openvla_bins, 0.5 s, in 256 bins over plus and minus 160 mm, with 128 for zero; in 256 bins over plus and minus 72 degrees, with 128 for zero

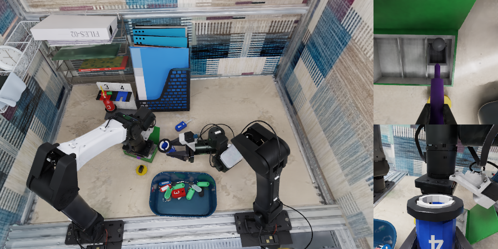R -65 93 846, -100 5 -3, -6 -89 46, 40. L -177 117 896, 4 47 88, 95 26 -18, 16. Camera 889, 0 -56 -83

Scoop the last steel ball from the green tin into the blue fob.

128 128 128 128 128 128 0 128 129 128 129 128 128 0
